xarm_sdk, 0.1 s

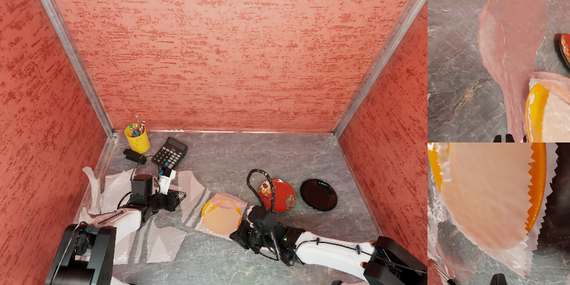R 209 -14 48, 26 64 -72, -31 -65 -69, 0. L 349 169 81, 50 -69 -52, -44 -72 54, 4. Camera -64 66 870, 65 -1 -76, 0 -100 2
right.set_servo_cartesian([208.8, -14.1, 48.1, -136.2, 1.9, -23.8])
right.set_gripper_position(0)
left.set_servo_cartesian([348.7, 168.6, 80.6, 133.9, -41.4, 3.2])
left.set_gripper_position(38)

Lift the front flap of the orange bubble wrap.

right.set_servo_cartesian([208.1, -14.0, 21.3, -135.7, 0.5, -26.3])
left.set_servo_cartesian([348.7, 168.7, 80.5, 133.9, -41.4, 3.2])
left.set_gripper_position(0)
